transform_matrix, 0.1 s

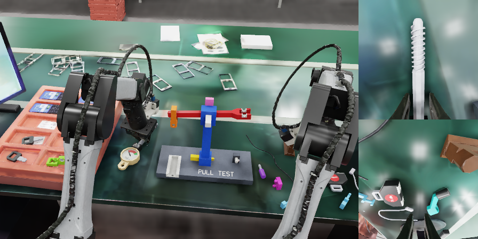R 419 -389 86, 5 -24 -97, 100 6 4, 16. L 473 149 14, 21 -8 -97, -33 -94 0, 28. Camera -262 -45 730, 76 8 -64, 10 -99 0
right matrix: -0.051 0.997 0.051 0.419 0.968 0.062 -0.245 -0.389 -0.248 0.037 -0.968 0.086; gripper: 0.016
left matrix: 0.920 -0.331 0.209 0.473 -0.322 -0.944 -0.077 0.149 0.223 0.004 -0.975 0.014; gripper: 0.028

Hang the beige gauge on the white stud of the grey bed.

right matrix: -0.051 0.997 0.050 0.419 0.968 0.062 -0.245 -0.389 -0.247 0.036 -0.968 0.086; gripper: 0.017
left matrix: 0.924 -0.318 0.215 0.467 -0.309 -0.948 -0.075 0.151 0.227 0.003 -0.974 0.037; gripper: 0.033
